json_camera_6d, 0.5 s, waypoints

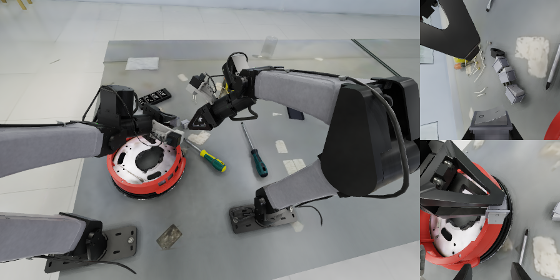R -48 -51 546, -80 35 48, 34 -40 85, 37. L -122 -61 570, 60 -18 78, -28 87 41, 26. Camera 555, 9 -57 -81
{"right": {"position": [-0.048, -0.051, 0.546], "rotation": [-0.493, -0.847, -0.201, 0.336, -0.398, 0.854], "gripper": 0.037}, "left": {"position": [-0.122, -0.061, 0.570], "rotation": [0.749, 0.464, -0.474, -0.275, 0.868, 0.414], "gripper": 0.026}}

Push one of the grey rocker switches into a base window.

{"right": {"position": [-0.049, -0.054, 0.546], "rotation": [-0.491, -0.846, -0.207, 0.335, -0.403, 0.851], "gripper": 0.038}, "left": {"position": [-0.118, -0.075, 0.556], "rotation": [0.745, 0.494, -0.449, -0.257, 0.833, 0.491], "gripper": 0.015}}
